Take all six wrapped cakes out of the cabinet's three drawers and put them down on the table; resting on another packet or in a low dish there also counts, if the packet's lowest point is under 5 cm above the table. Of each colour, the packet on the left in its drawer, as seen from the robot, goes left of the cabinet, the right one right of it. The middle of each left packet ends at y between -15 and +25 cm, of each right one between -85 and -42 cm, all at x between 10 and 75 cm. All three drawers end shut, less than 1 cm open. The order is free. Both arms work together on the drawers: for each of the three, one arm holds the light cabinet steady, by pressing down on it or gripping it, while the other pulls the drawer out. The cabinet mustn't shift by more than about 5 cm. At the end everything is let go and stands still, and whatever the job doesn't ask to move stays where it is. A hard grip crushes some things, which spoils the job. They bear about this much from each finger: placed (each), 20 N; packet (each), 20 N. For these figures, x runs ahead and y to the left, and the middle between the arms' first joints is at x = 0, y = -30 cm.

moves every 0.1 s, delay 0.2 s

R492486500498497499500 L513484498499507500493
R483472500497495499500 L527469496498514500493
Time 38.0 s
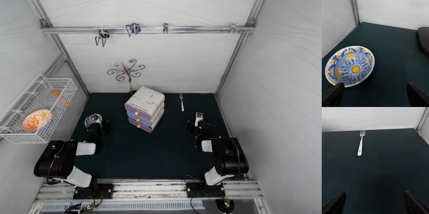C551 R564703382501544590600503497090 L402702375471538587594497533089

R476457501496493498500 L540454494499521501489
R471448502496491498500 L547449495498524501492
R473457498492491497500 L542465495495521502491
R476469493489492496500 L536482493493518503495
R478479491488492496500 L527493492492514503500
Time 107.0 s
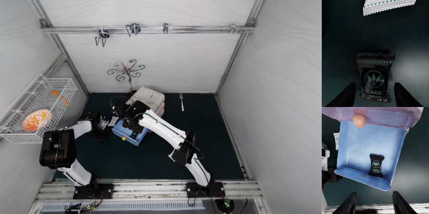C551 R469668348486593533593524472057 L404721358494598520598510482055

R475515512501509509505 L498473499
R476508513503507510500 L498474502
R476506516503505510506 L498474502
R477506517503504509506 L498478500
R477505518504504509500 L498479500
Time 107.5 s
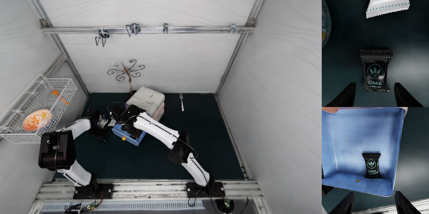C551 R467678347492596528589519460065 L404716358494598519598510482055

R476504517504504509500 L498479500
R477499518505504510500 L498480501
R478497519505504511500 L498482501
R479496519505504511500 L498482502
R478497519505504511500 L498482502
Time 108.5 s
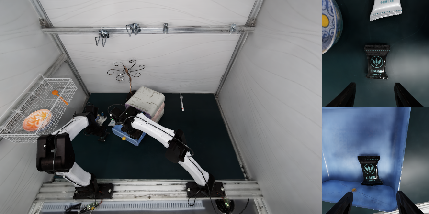C551 R466685349495597524589515457069 L404708357494598517598509482055

R480491515506502511500 L499491503
R481492514506502510500 L499494503
R484493511505502508500 L500498501
R488494508504501506500
R493497505503501503500
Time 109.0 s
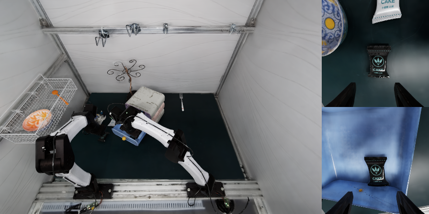C551 R463684351490596527587521456069 L404706358494598519598510481055

R497500502
hold
hold
R502501500
R503500500
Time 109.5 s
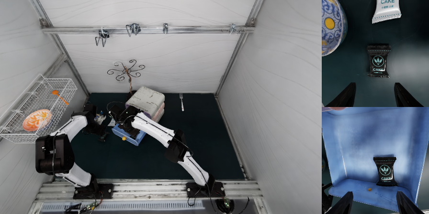C551 R460683353486595529586526456069 L404706358494598519598510481055

R503500500
R503500500
R502500500
hold
hold
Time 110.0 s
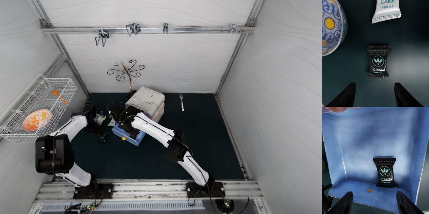C551 R460683353487594530586526456069 L404706358494598519598509481055

R501500499
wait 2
R502510499498500498500
R503521500496500496500
R503530501495499493500
R502533502494499493500
R501528502495499495500
R501521502496499496500
R500513502497499498500
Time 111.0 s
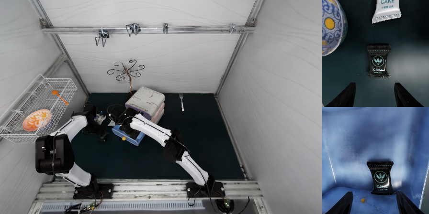C551 R461691353493596527587519454069 L404706358494598519598509481055

R500514501497499498500
R500515502496499497500
R500512501497498498500
R500511501497498498500
R502510499497498498500
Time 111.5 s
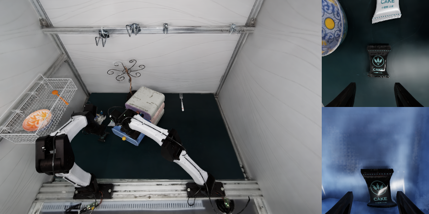C551 R462697355497597525587515453069 L404706358494598519598509481055

R501512499497498498500
R502514499496498498500
R501513499497498498500
R501511499497498499500
R500509498497498499500
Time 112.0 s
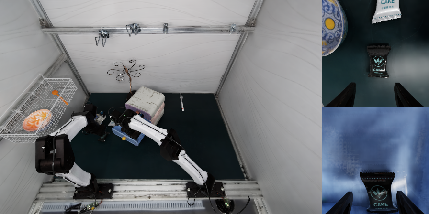C551 R462698355498597524587513453069 L404706358494598519598510481055

R499508498497498500500
R498506499
R498506499
R499505499
R499505498
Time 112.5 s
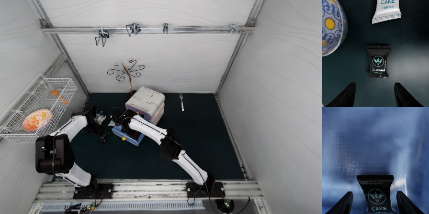C551 R462700355499597523588512454069 L404706358494598519598510481055

R499503498
R499502499
hold
hold
hold
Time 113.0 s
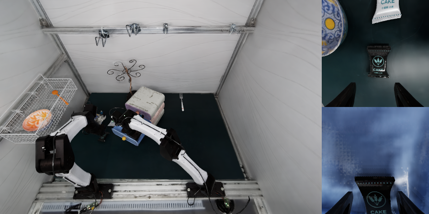C551 R462701355499598521588511454069 L404706358494598519598510481055

R500500500501500500489
R500501500501500500489
R500501500501500500482
R500499500501500500488
R499498501501501500483
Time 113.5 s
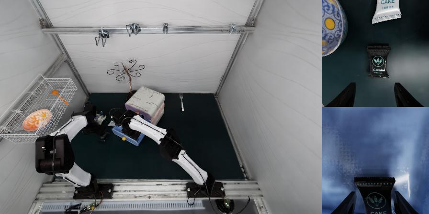C551 R462702355499598520588510455056 L404706358494598519598510481055

R498497502501501501488
R498497503501501501493
R498499502
R498498501
R500498500
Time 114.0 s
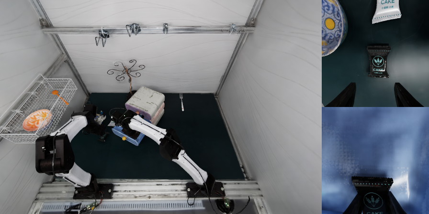C551 R462702355500598521589510455037 L404706358494598519598510481055

R501498500
R502498500
R501498500
R501498500
R501499500
R502500499
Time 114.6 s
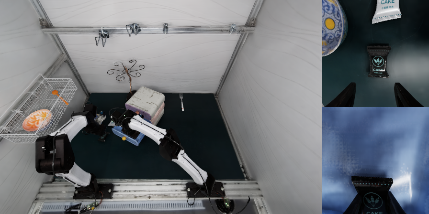C551 R462702355499598521588511455037 L404706358494598519598510481055

R502501499
R502501500
R502501500
hold
hold
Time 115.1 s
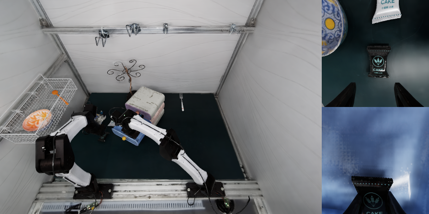C551 R462701355499598521588511454037 L404706358494598519598510481055

hold
hold
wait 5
R500485502504500502495
R500472503508500503495
R500457504512500505495
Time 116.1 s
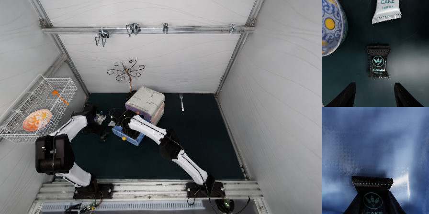C551 R462702355500598521588510454037 L404706358494598519598510481055

R501443505515501507508
R498435503516500509500
R504436496515500510500
R512443491513499509500
R524458484509499506500
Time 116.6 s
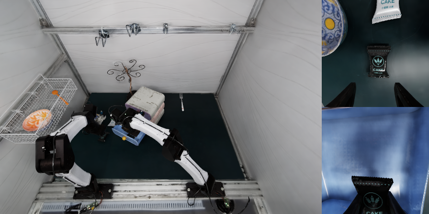C551 R464691356498595531588517455036 L404706358494598519598510481055

R526467482507498507500
R525476482505498507500
R524481481504497506500
R523483481503496507500
R523485481502496506500
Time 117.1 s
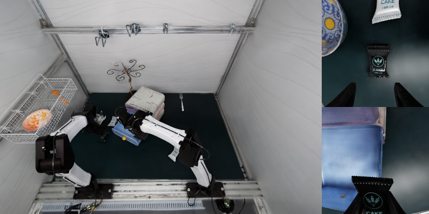C551 R478682348498593536588519456036 L404706358494598519598510481055

R526486483502495506500
R526488486501494506500
R530493491500493505500
R530497496499493505500
R530501505498491504500
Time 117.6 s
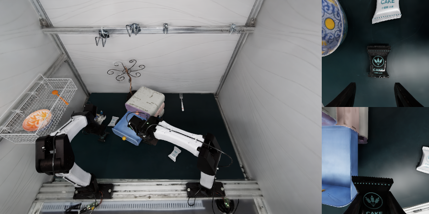C551 R492682341497593536589518459036 L404706358494598519598510481055

R528504510497489504500
R523506516496487504500
R520507519496487504500
R515507520497486504500 L510489495505503497500
R513507521498486504500 L519478491511506494500
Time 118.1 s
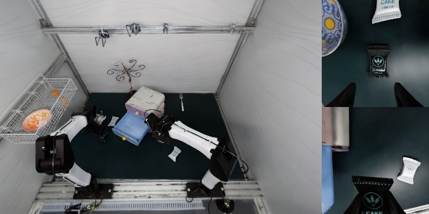C551 R509687344498595530591514461036 L404706358494598519598510481055

R506503515499487504500 L521476490512507494500
R506505518499487504500 L524468490517509492500
R509510520498487504500 L527468490519511491500
R512519522496487503500 L530472484520513489500
R514526523495487501500 L532472484521514488500
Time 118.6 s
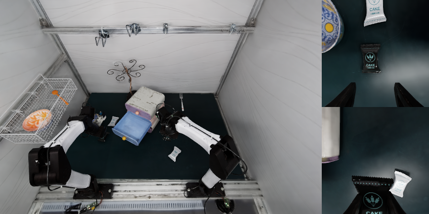C551 R518691352497597526594512469036 L409700354501595530597506478055

R508531520496487502500 L534477485519512490500
R504533518498488503500 L536481486516511491500
R500535515500490504500 L539487488514509493500
R497536514502492505500 L539490489513507493500
R493538512503494506500 L539494491512505492500
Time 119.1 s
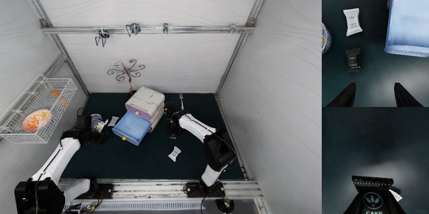C551 R527704359498598518597506476036 L420693345517586547593501465055

R491538512504495506500 L537495492512503492500
R489530512504496506500 L537495495512502493500
R488522512504496506500 L538494497513501493500
R488510512505497506500 L537492508514499493500
R489504510504497506500 L534490519514496492500
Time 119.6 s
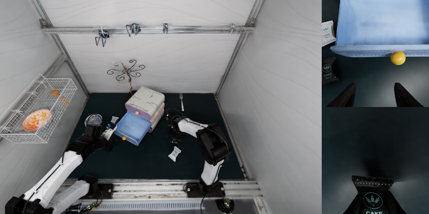C551 R529720359498599516598505479036 L437694339530579553588499453055

R490500508503497505520 L526488533514494493500
R491499506502497505520 L522488541514494493500
R492499504501498504512 L519488545514494493500
R493499503500498504500 L521484547516496492500
R494484503500498503500 L521481545516497492500
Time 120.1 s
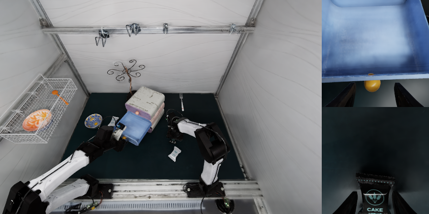C551 R528722361496598520598508480055 L449696344534574558587498451055

R496469502 L521477543517498491500
R497456503 L520473540516498491500
R497446503 L521471540517498491500
R498441501 L521470540516499492500
R500443498 L521471539516499492500
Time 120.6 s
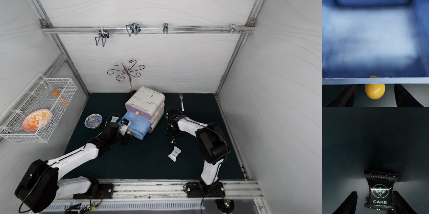C551 R526716362493598519598510481056 L454700355535568564588498453055

R500445497502496500500 L521472539516499492500
R499447496504492499500 L521472539516499492500
R498447497507489499500 L520473538516499492500
R496445500509488500500 L520475537515499492500
R495443502510487499500 L520476536515499492500
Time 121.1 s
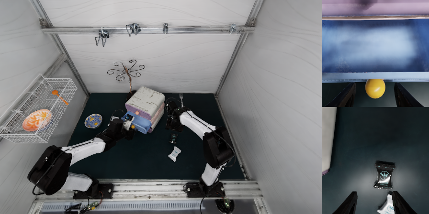C551 R524698365491597522598512485056 L460700366538562569588499453055

R493444503511486499500 L519478535515499492500
R492444503512485499500 L517478531513499493500
R493444502512485499500 L516479528511499494500
R493444502512485498500 L514478525510499495500
R490444505513484499500 L512478520509499495500
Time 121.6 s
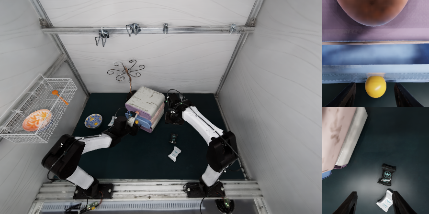C551 R521681368486594531599514502056 L464701375540555573588499453055

R487447507514483498500 L508481513507499496500
R488456506512485498500 L506483509506499497500
R483463510512485498500 L506484509506499497500
R480470514511484498500 L506484509506499497500
R474476520510485498500 L506484509506499497500
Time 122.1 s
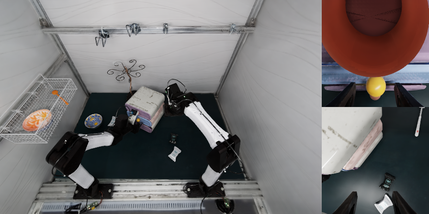C551 R516662372479588543597513522056 L466700378541552575588499453055

R470479523510486498500 L505484508505499497500
R466484524510486499500 L500485498505499497500
R465488524509487500500 L494486487505500497500
R464492527509488500500 L489495478504500497500
R463492529510489501500 L485503471503500498500
